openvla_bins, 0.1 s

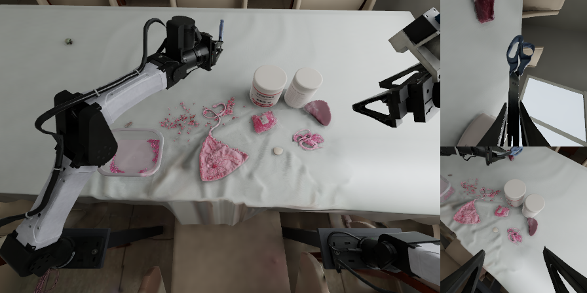R 303 -101 353, -37 -17 91, 80 -55 22, 88. L -2 -341 609, 61 -55 57, 6 -68 -73, 17. Camera 554, -1 -37 -93

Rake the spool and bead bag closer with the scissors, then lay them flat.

128 128 128 128 128 128 246 128 129 132 127 127 128 0
